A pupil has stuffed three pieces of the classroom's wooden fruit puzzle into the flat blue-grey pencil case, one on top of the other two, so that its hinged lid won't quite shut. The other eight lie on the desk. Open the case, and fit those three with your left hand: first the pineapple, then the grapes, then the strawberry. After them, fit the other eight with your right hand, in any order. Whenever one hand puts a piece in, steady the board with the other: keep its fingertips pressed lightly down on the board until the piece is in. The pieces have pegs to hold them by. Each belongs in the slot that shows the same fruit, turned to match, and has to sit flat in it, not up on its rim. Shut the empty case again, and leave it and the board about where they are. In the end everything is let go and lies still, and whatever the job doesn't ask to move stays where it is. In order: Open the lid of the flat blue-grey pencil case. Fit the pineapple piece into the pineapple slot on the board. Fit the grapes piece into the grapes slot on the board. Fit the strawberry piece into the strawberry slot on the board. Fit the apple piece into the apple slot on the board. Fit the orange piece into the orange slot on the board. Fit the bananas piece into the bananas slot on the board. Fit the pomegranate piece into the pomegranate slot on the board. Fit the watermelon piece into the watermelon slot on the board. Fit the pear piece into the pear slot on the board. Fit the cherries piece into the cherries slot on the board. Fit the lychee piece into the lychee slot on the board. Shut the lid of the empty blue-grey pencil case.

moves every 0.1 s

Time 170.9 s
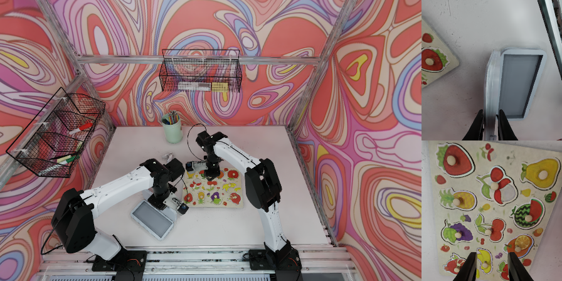C551 R501709360484598492491506599035 L455707325491599490441486420016

L493504488492500505492
L495504490493500504495
L496504492494500503500
L497504493495500503500
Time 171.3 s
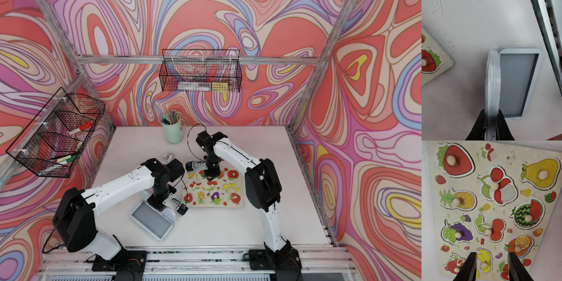C551 R501709360484598492491506599035 L455707324490599487442483421013

L497504494495500502500
L497503494495500502506
L497503494495500502500
L498502495496500502500
L498501496497499501500
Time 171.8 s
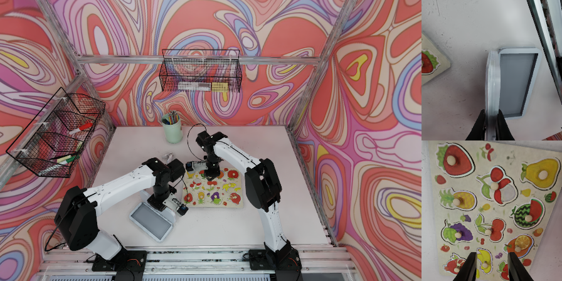C551 R501709360484598492491506599035 L454708324488598485442481421013

L499500500498497501500
L500500503499494501500
L503500507499491500500
L504500511500488500500
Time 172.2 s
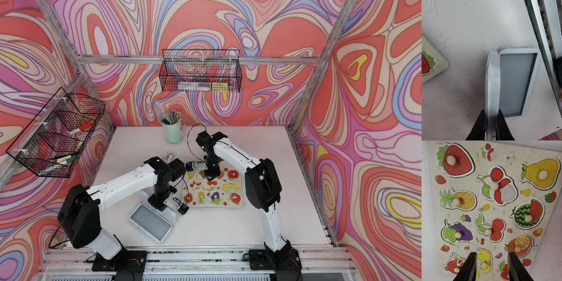C551 R501709360484598492491506599035 L455708324488597481445478420013

L505500514501486499500
L505500515502485499500
L505499514502486499500
L505499514503488499500
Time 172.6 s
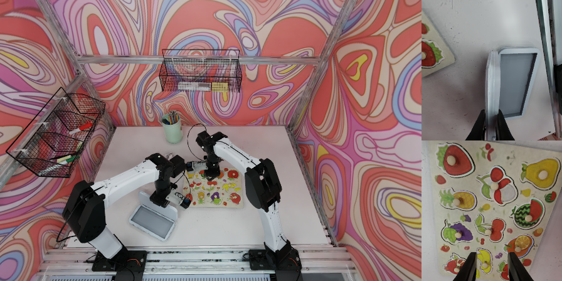C551 R501709360484598492491506599035 L455708326490597479455476414013

L505499512503491499500
L504499510503493499500
L503499509503495499500
L502499508503496499500
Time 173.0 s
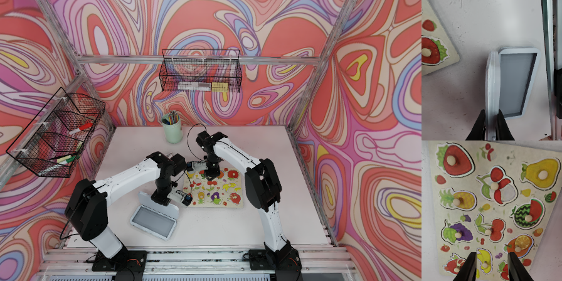C551 R501709360484598492491506599035 L456708327490597478459476412013

L502499507503497499500
L502499507503497499500
L502499507503497499500
L502499507503498499500
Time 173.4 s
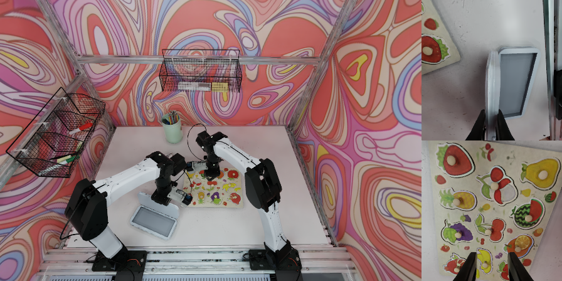C551 R501709360484598492491506599035 L456708327491597478461477411013

L502500506503499499500
L501500505
L501500504
L500500503
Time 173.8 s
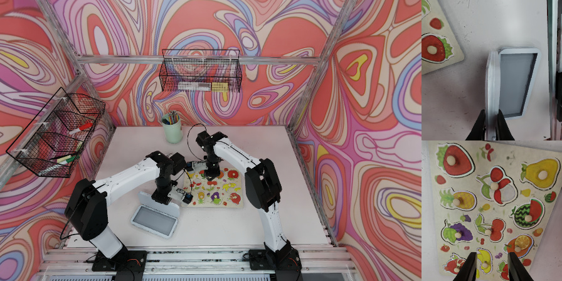C551 R501709360484598492491506599035 L456708328492598479462478410013

L500500502
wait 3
L500500501503501499500
L501499501505501499500
L501499502508501497500
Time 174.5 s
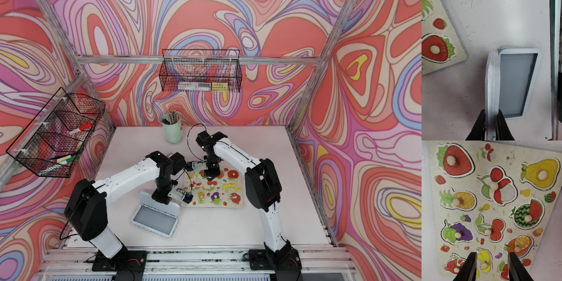C551 R501709360484598492491506599035 L456708329493598482462480410013

L500499502510501497500
L499499501511500496500
L500499501511500496500
L500499500509500497500
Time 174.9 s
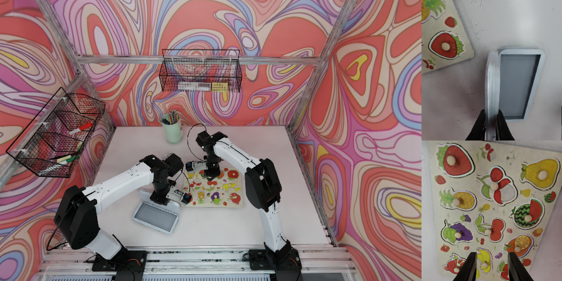C551 R501709360484598492491506599035 L456707330497600492461491408013

L501499500507500498500
L501500499505500499500
L500500497
L499500496
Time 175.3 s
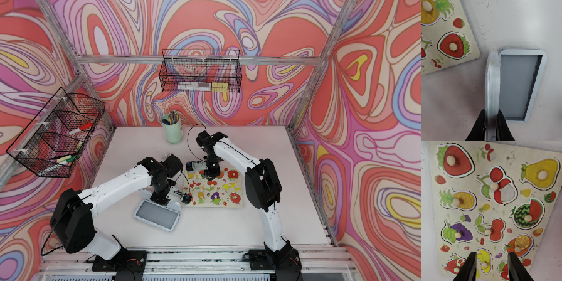C551 R501709360484598492491506599035 L457707332498600497461497408013

L498500495
L498500495
L498500495
L498500496
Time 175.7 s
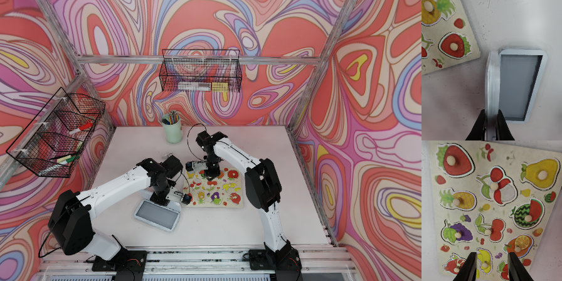C551 R501709360484598492491506599035 L457707331499600498461498408013

L498500497
L498500497
L498500497
L499500498
L499500498
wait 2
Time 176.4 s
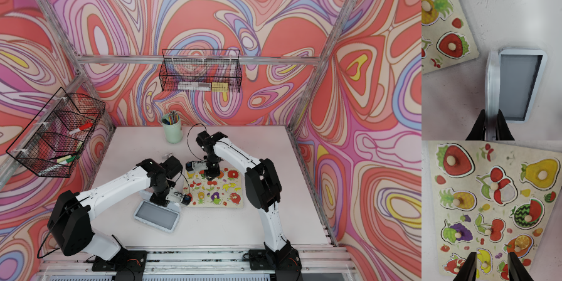C551 R501709360484598492491506599035 L456707331498600498461497408013

hold
hold
hold
hold
L501501503501500499514
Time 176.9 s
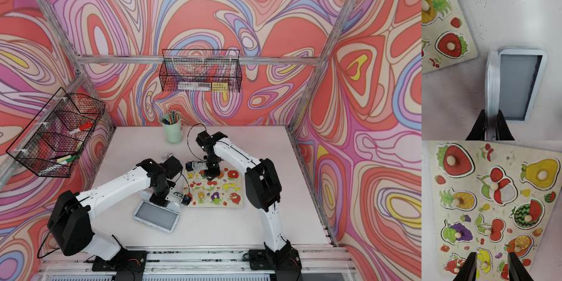C551 R501709360484598492491506599035 L456707330498600498461497408015

L501503506502499499506
L505503508507498497507
L508504510511498495500
L508503509515498493500
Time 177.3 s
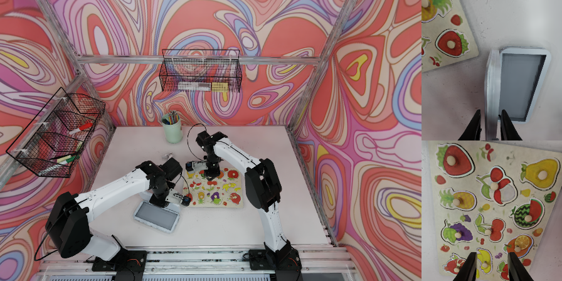C551 R501709360484598492491506599035 L456708330498600502461501408023

L509500509518498492500
L508499509519498491500
L508499509520498490500
L507499508521497490500
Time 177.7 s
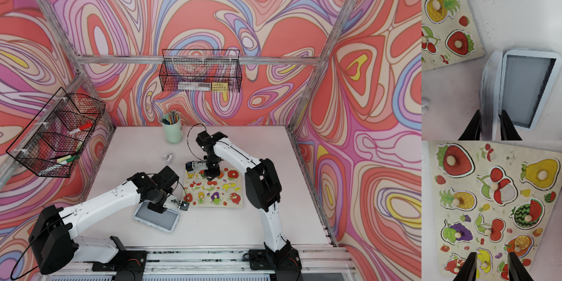C551 R501709360484598492491506599035 L455708329504598518462518409023

L507498507521497490500
L506497506522497490500
L506496505522496489500
L505495503522496489500
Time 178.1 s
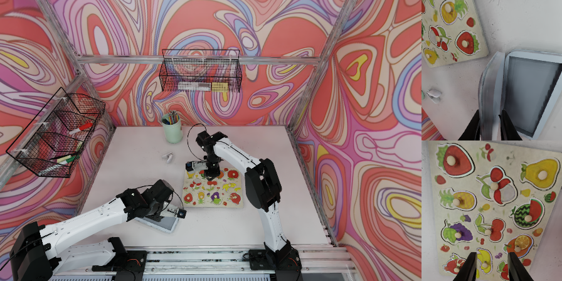C551 R501709360484598492491506599035 L455708327511593536463537415023

L504494502521495489500
L503494502520495490500
L502494501519494490500
L501494501519494490500
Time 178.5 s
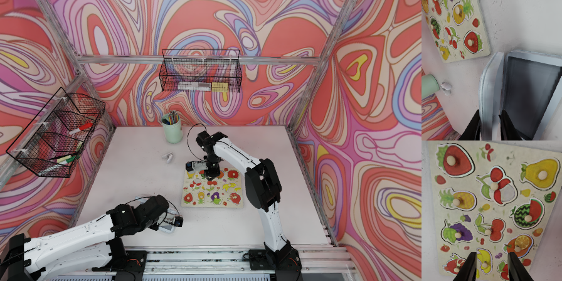C551 R501709360484598492491506599035 L454708323516584551466553422023

L501494500518494490500
L500495500518494490500
L501495499518494489500
L501498498515495490506
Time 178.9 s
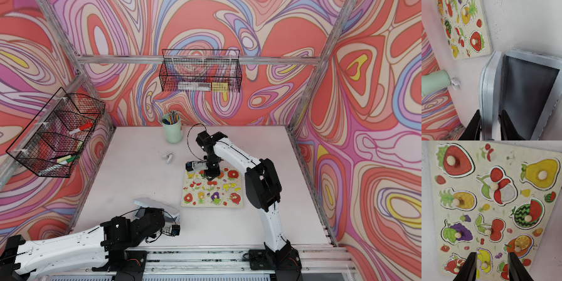C551 R501709360484598492491506599035 L452709320520575563469566432025

L502499497512495490506
L503501498508495492506
L503503497505496493500
L503504498503496494505
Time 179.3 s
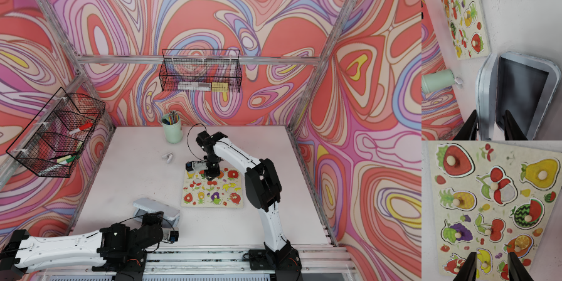C551 R501709360484598492491506599035 L452711317523570567471571436032

L503506498502496494500
L503507498502497494500
L502509498502497495500
L503509499502497495500
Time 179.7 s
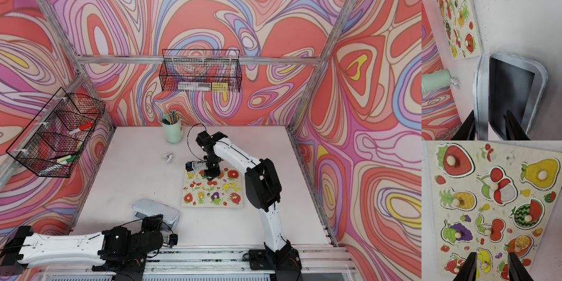C551 R501709360484598492491506599035 L451715315524570567471571436034

L505509499502497494500
L505509500502497495500
L504510500502497496500
L502506500502496496500
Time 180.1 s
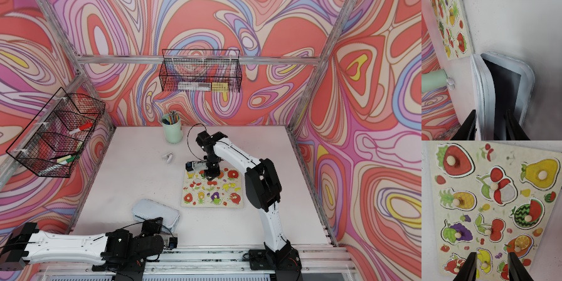C551 R501709360484598492491506599035 L450719313523570567471571436034

L500504499502496496500
L498500498502496496500
L494500497502496498500
L490497496502495500500
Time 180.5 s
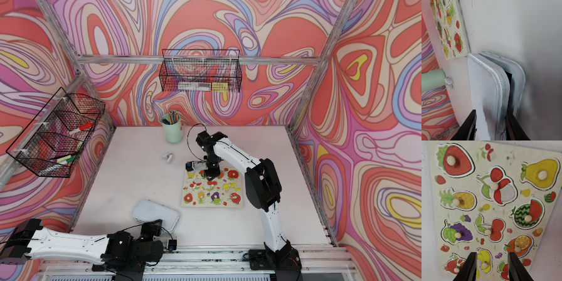C551 R501709360484598492491506599035 L449720311523570567471571436034

L488494495503495501500
L489486493502495501500
L492479492502496500500
L500475491501498498500
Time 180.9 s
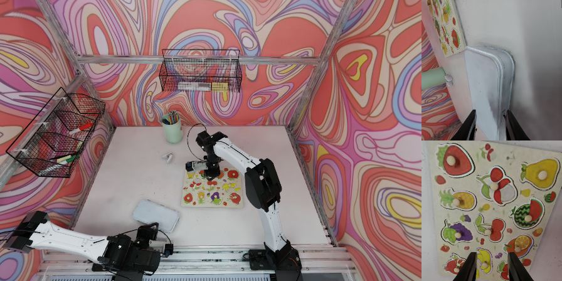C551 R501709360484598492491506599035 L447717307522571567469570436034

L505476491500499497500
L504483496500499497500
L503489500501498497500
L501495502501497498500
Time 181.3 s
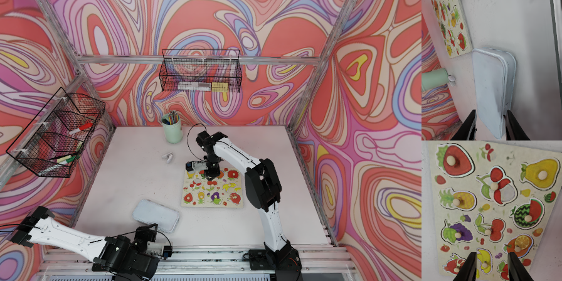C551 R501709360484598492491506599035 L447713305523572566469570435034

L503495502501498498500
L504495501501498497500
L505495501501499497500
L505495501501499497500
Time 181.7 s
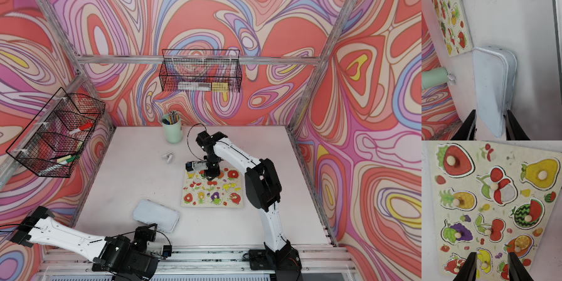C551 R501709360484598492491506599035 L447713305523572566470570435034

L505496501
L503497501
L502499501
hold
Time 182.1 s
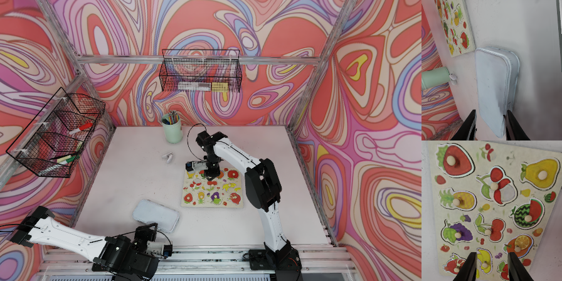C551 R501709360484598492491506599035 L448712306523571567470571436034

hold
hold
hold
hold
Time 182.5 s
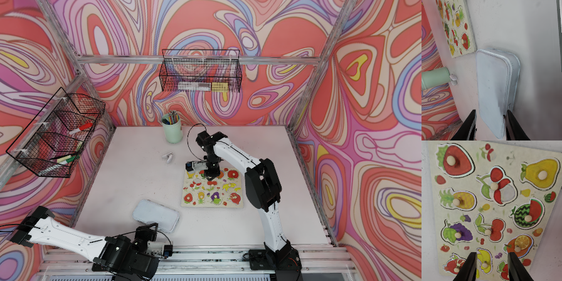C551 R501709360484598492491506599035 L448712306524570567471571436034

hold
hold
hold
hold
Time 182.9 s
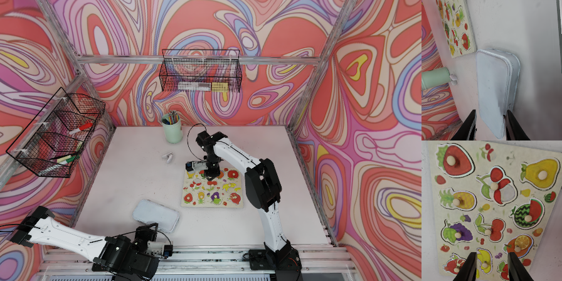C551 R501709360484598492491506599035 L448712306524570567471571436034

hold
hold
hold
hold
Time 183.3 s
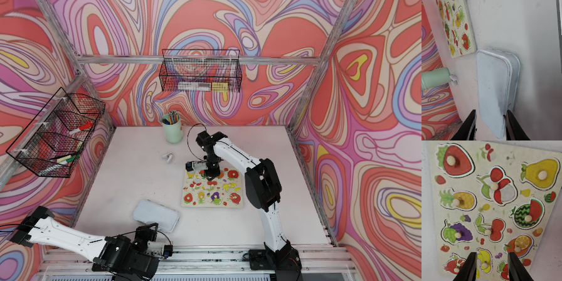C551 R501709360484598492491506599035 L448712306524570567471571436034

hold
hold
hold
hold
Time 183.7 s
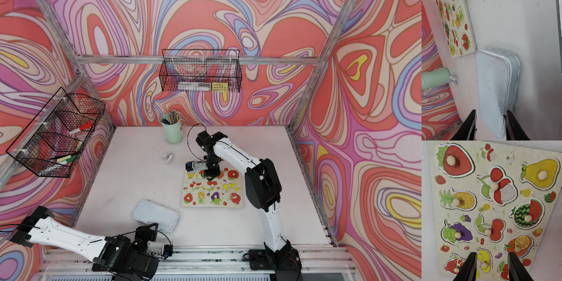C551 R501709360484598492491506599035 L448712306524570567471571436034

done
